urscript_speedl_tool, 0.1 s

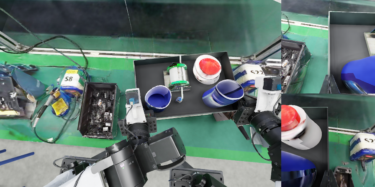R 298 432 102, -7 61 79, 100 0 9, 3. L -29 432 73, -7 62 78, 99 -1 11, 3. Camera 626, -4 97 25, 100 4 0

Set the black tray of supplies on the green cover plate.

speedl(in_tool([-0.013, 0.004, 0.013, 0.00, 0.00, 0.00]), a=5) # right
rq_move(255) # right
speedl(in_tool([-0.007, 0.001, 0.008, -0.04, -0.03, -0.06]), a=5) # left
rq_move(255) # left
